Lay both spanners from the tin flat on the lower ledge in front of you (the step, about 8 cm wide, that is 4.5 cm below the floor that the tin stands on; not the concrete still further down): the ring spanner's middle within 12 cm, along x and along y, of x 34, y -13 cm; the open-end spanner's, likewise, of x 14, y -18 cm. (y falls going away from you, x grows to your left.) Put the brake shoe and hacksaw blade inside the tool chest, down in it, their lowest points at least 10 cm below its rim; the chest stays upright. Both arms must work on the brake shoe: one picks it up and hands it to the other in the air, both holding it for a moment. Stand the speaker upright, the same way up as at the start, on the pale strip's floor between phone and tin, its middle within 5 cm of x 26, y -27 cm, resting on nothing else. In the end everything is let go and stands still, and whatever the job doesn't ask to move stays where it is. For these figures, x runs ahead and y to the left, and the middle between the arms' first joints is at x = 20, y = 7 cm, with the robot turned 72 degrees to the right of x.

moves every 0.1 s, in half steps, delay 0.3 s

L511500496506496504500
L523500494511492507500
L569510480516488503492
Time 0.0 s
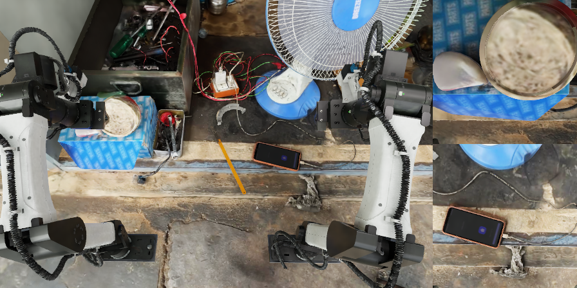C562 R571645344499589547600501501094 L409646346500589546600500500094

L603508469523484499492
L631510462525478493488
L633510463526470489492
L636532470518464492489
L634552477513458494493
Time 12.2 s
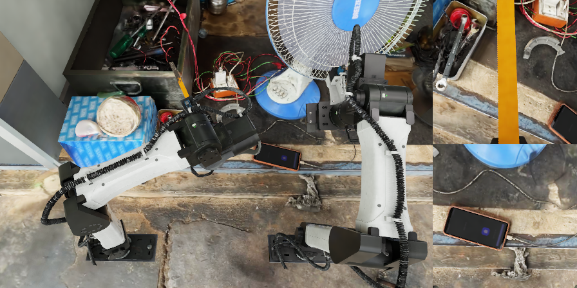C562 R564649346501589545600498502094 L483652339489572568589476540012

R387570579513540500500 L433408588545490409490
R384542586523538505494 L452430614540492419490
R380518594533536510494 L467450632532496428490
R381520598534534512485 L482436650534502438490
R379520603534532514488 L489416658538506445490
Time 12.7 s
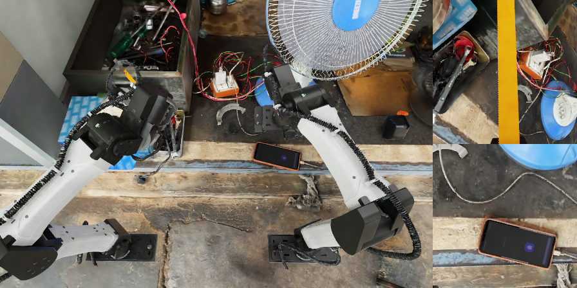C562 R536665356506590544600495497093 L455644352503563577557435551012

R381530604532530512484 L499420670537512460490
R383536603531528511488 L504416678539514472490
R392540598529526511484 L504446672526514483490
R401542595529524511487 L501480663511512490490
R427542582527522510489 L499492659508510493490
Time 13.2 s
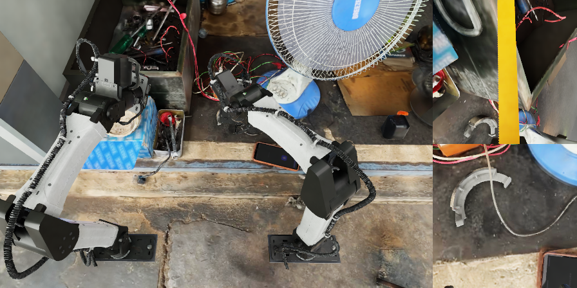C562 R511677371510585552599499484070 L442646380508560580531423555011

R446546571523518507495 L496498654507508496490
R472556554515512506500 L497514639505506496490
R488562544509506508500 L497530626503504497490
R493548534507502508500 L507556606497504499490
R494540521504500505500 L515572594494504500490
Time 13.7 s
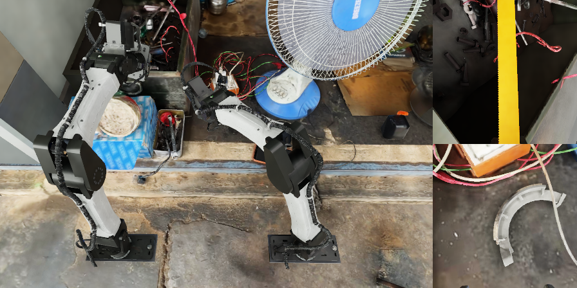C562 R495691385511580559597504475052 L438653412509563577527424559011

R503534509500502500500 L520582578492504501490
R510530499494502494500 L521582569491506499490
R513530494493502492500 L519580550491506499490
R511526496494502494500 L516570541496506499490
R511526496494502494500 L517554537504506499490
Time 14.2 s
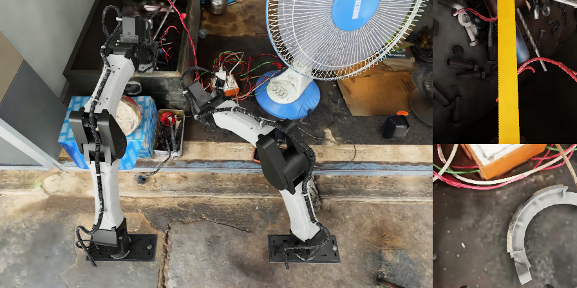C562 R492697388509578561596509475052 L437671431507571570527431567011

R511526496494502494500 L519540544511504496490
R511526496494502494500 L520536540509504495490
R511526496494502494500 L518534534506502494490
R511522496494502494500 L518510521506502494490
R511514496496502495500 L517490513508502491490
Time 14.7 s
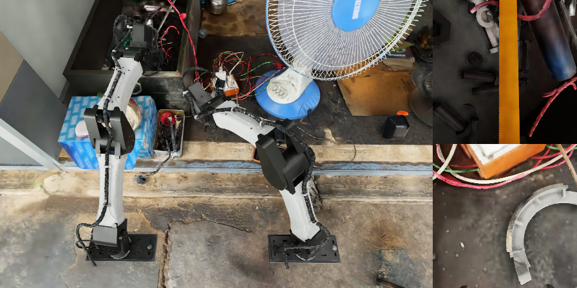C562 R492697388509579561597509475052 L438685436505576565530436571012

R511506496 L517488511508502491490
R509502497 L517490511508502491490
R509502497 L518490511508502491490
R509500497 L518490511508502491490
R509500497 L517490511508502491490
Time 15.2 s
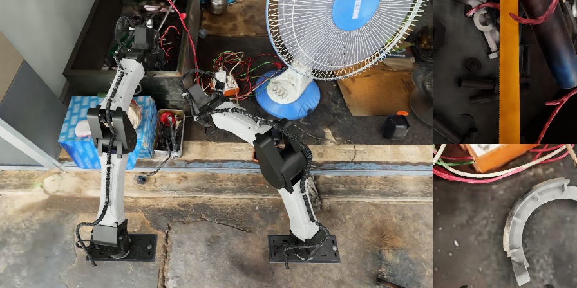C562 R493700388510580560597507475052 L438687437505575566531436571012

R508500497 L517490511508502491490
R508500499 L517490511508502491490
R508498499 L517490511508502491490
R508500499 L518490511508502491490
R508498499 L517490511508502491490
R508500499 L512490511506502494490
R508500499 L511490509506502494490
R508500499 L511490509506502494490
R508498499 L511490509506502494490
R508500499 L511490507506502494490
R508500497 L511490507506502494490
R508500497 L510488505504502494490
R508498497 L510486503502502495490
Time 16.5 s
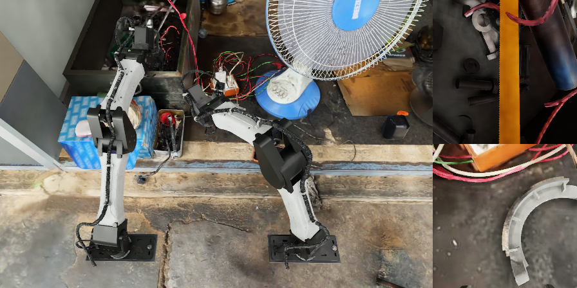C562 R493700388510580560597506475052 L438687438505574567530435570012

R508500497 L509484501502502495490
R508498497 L509484501502502495490
R503508509499500498500 L509484501502502495490
R501518521498498501500 L509484501502502495490
R509536539497500497500 L509484501502502495490
R514546554497504492500 L509486501502502495490
R506542561500502494500 L507488502
R500536557501500496500 L504492501
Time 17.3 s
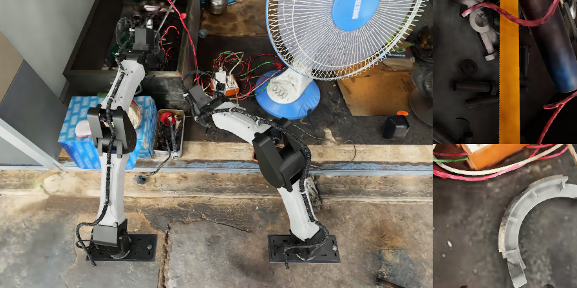C562 R494703388512581558596505474052 L438687438505574567529434570012

R494528538501498496500 L504492501
R490522527501498497500 L503494501
R488512515 L503494501503504501514
R489510510501498497500 L503494501503504501505
R490504508 L503494501503504501520
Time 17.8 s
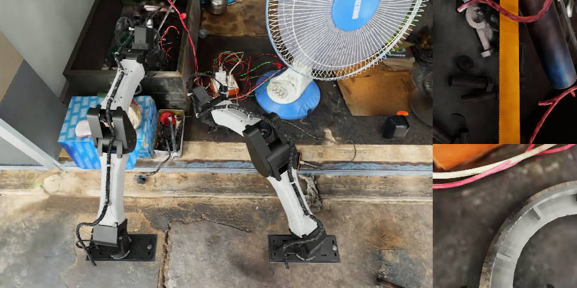C562 R497716396517583554596499471052 L439686438507573568527433569012

R492500507 L499494503501502504513
R495500504 L496494501501502504526
R494500502 L497494503503500503517
R494502502 L498496505503500503509
R494500502 L496498506
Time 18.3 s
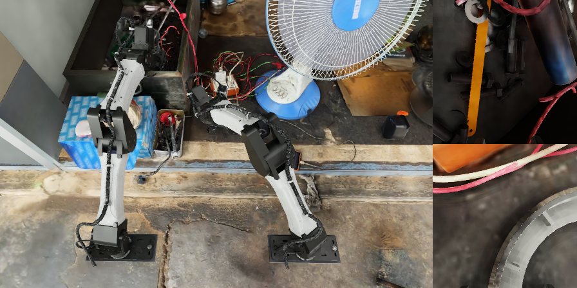C562 R496716397517582554596499471052 L439686438509574567527433570036

R494500502 L496496506504502505500
R494500502 L496498506504502505500
R494500502499496498492 L496498506504500505518
R494500502499496498492 L496498506504500505518
R496500501499498498484 L496498506504500505509
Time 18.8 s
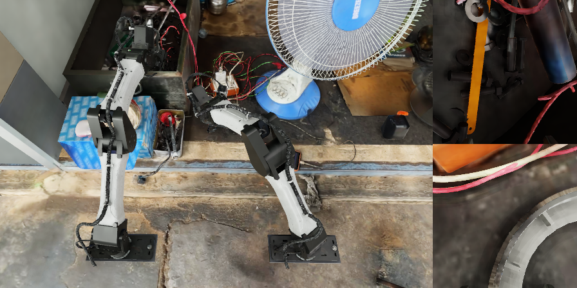C562 R496716397517582554596499471052 L439686438509574567527433570048

R496500499499498498484 L496498506504500505500
R496500499499498498484 L496498506504500505500
R497500499499498498484 L496498506
R497500499499498498484 L498498505
R496500499499498498485 L498498505
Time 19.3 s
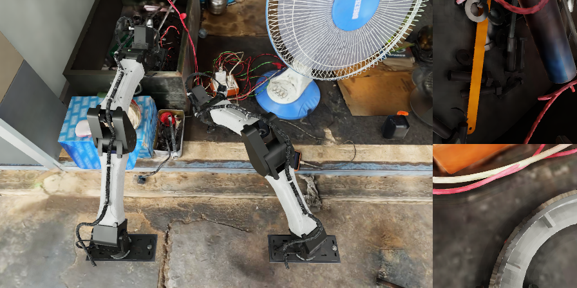C562 R496716397517582554596499471029 L439686438509574567527433570065

R497500499499498498492 L498496505
R497500499499498498492 L498492505505502502500
R496500499499498498492 L498490507505502502500
L498490505
L498484507505500502500
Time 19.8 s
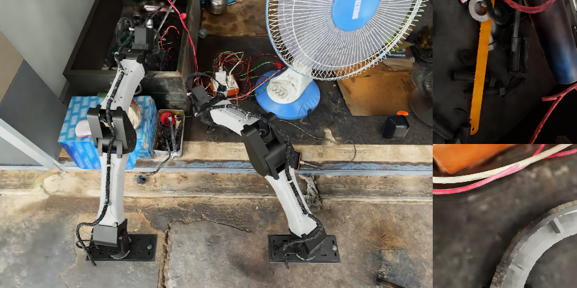C562 R496716397517582554596499471023 L439687438509574566527434570065

L498484507505500502500
L498484507505500502500
L498484507505500502500
L498484507505500502500
L498486505
L497492503
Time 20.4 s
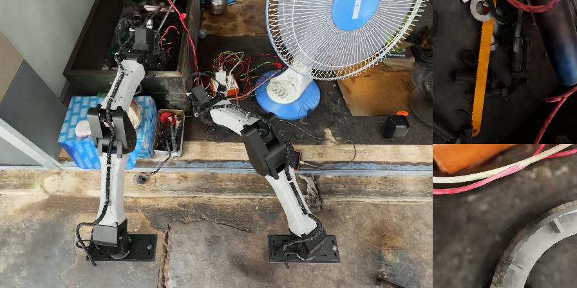C562 R496716397517582554596499471023 L439687438509574566527434570065

hold
hold
R496498493501500497490 L498468494504500501500
R491494486500502494490 L497438486506500500500
R480496477499504492490 L495416474508500499500
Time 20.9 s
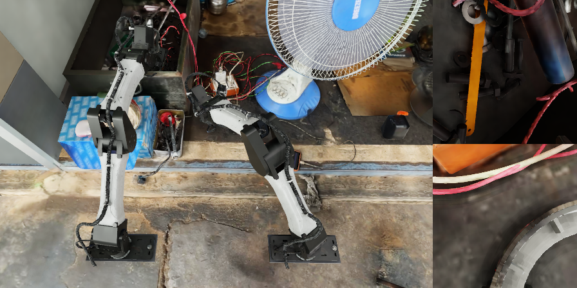C562 R496716397518582554596498472023 L439686438509573568528433569065

R466496469501504489490 L493392462511500501500
R448494459500504494490 L492340452523500499500
R436490450 L492300446535500497500
R440442449505504502490 L506298426537508496500
R449396450509506508490 L523310412536516494500
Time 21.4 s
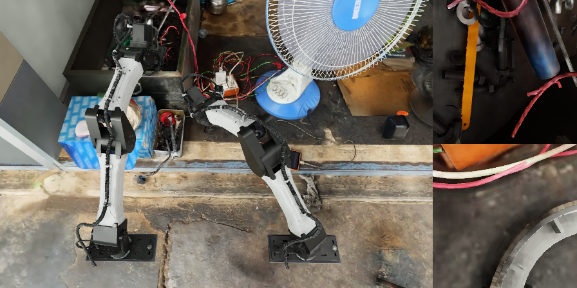C562 R493716396521581554596494472023 L439680437509572569528431567065

R464366449506502513490 L536350390528522497500
R475344451504500518490 L551380377522528497500
R484350446507484525490 L564418360518536498509
R486354441507468533490 L569438350516540499509
R509364434512448536490 L571456344517546500510
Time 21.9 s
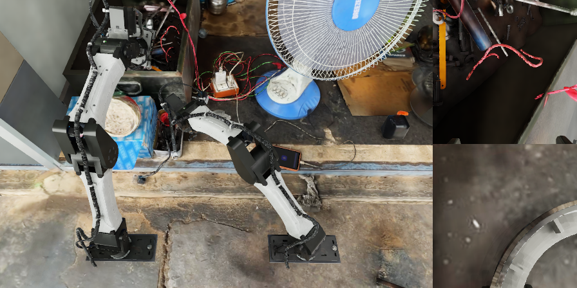C562 R480712386520583553597492476023 L439649421512560579530422554065

R517374439518434540490 L574460346520552502506
R515384438522424541490 L576470351522560503507
R505384439526416544490 L577480355522566503500
R497384442533412546490 L580494358524574502505
R493386437536410545490 L585502359524580502500
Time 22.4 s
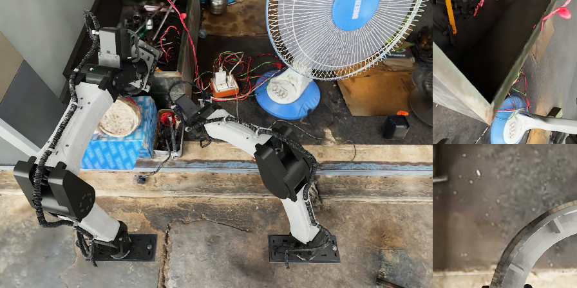C562 R486698369500587550600500500023 L450643391529557577543420542079

R490392434544410542490 L586522350518588502505
R489394432552412539490 L585538342510592503500
R491402431562414538490 L583538341510594503505
R492404433570416537490 L582540339509596501500
R494404434576418537490 L580536344511594501505
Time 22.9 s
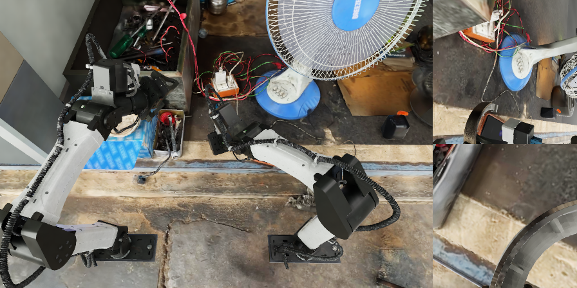C562 R495690353464582545588513546023 L463646365557553563559420514086

R493402435583420537490 L575532350510592499500
R494400432587420538490 L558524374508576497500
R494402428589420539490 L541516397505560496500
R498404427589422537490 L516512442504532499500
R499408424586422536490 L500508477504510499500
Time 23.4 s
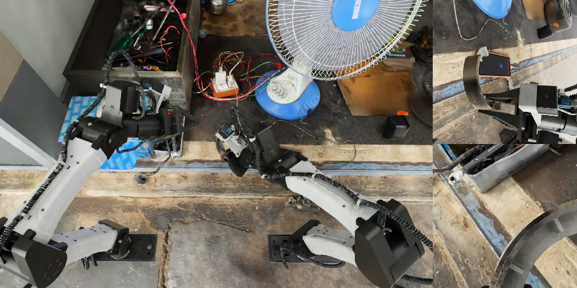C562 R500686338436565541557504582023 L477652342580552530559423475092

R497422429570432531490 L495508485
R494440434553442526490 L495508485
R488448458538462519490 L497506484
R485450482529478516490 L497506484
R487452492524486513490 L497506484
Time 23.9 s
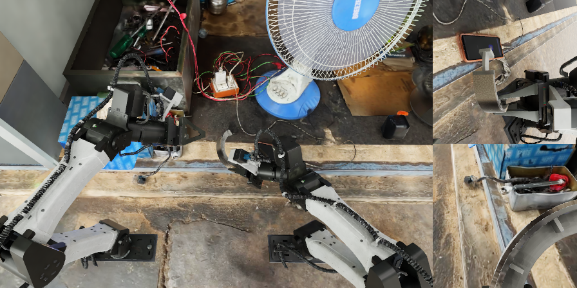C562 R504681328416544532525479595023 L481652337584551521555425463092

R487452492520488514490 L497506484
R489450491520490514490 L497506484
R489448493520490516490 L497504484
R489448493520490516490 L497504484
R489448493518490517490 L497504484
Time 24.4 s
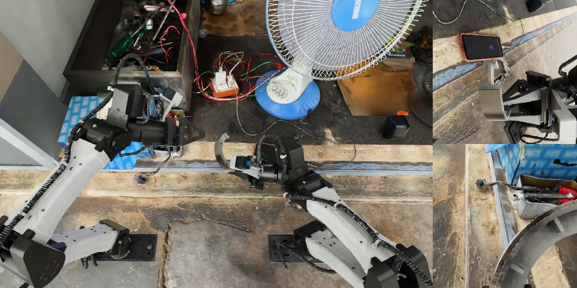C562 R504681326413542527517473595023 L481652337583551521555425463092

R489448491518490517490 L497504484
R489448493518490517490 L497504484
R489448491518490517490 L497504484
R489448491518490517490 L498500488
R489448491518490517490 L499496492
R489448491518490517490 L501496496
R489448491518490517490 L502498495
R489450493518490515490 L502498495
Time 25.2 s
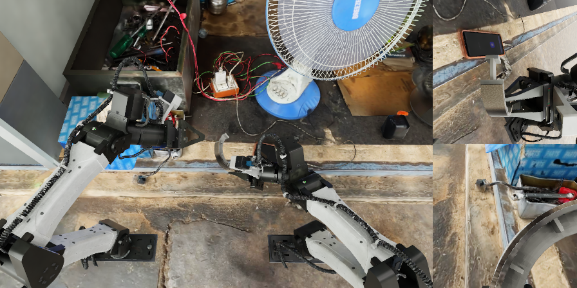C562 R504681326413542527517473595023 L480653336583551521555425464092

R490460495517492513490 L502498495
R493474498511496509490 L503496497
R496484501508498506490 L502496495
R498486501506500504490 L502496495
R498488501 L503496497
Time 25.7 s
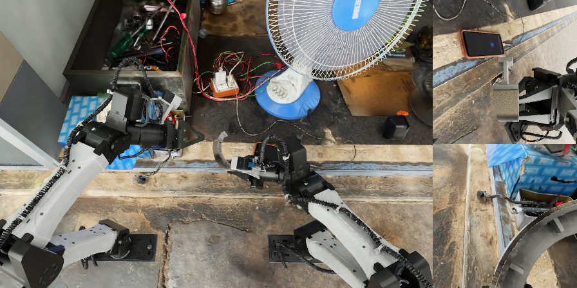C562 R503677325411536527515469594023 L480653335583551521555425464092

R498490501 L501496497
R499490503 L503496497
R499490503 L502496495
R498490501 L502496495
R499490503 L503496497
R499490503 L502496495
R499490503 L502496495
R499490503 L503496497
R499490503 L502496495
R499490503 L511502501498502501500
R498490501 L516508505497502503500
R499490503 L537518502491510505500
R501492502 L556528502485516505500
R501494502 L568534506481520506500
R500494500 L570532508483518506500
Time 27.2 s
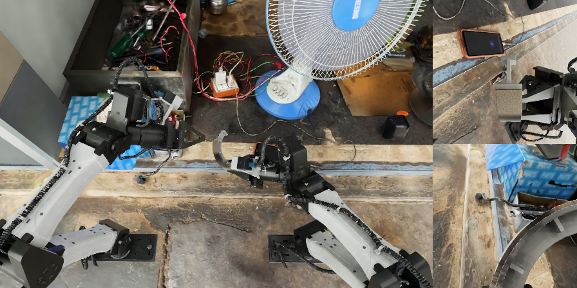C562 R503676325410535527515467593023 L481654335583552520555425463092

R497494499 L570526506487518505500
R497494499 L567524505487516505500
R500494500 L556516508491512503500
R501496502 L544510510492508503500
R501496502 L524502509
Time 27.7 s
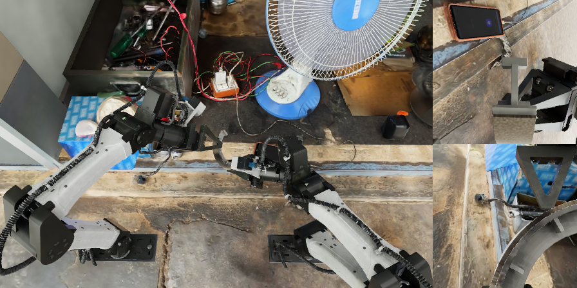C562 R503675325410534527515467593023 L492663334581558503555424465092

R498496501 L513496506
R498496501 L508496506
R500496500 L508496506
L508496506497500499460
L508496506497500499460
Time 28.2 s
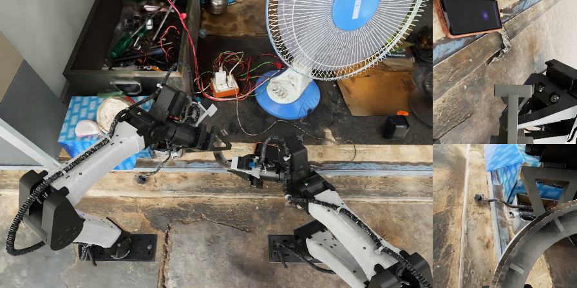C562 R503675325410534527516467593023 L497665335580560498555424465092

L508498504497500499460
R497496499 L508498504497500499460
L508498504497500499460
L506498504497500499473
L506500504497500499473
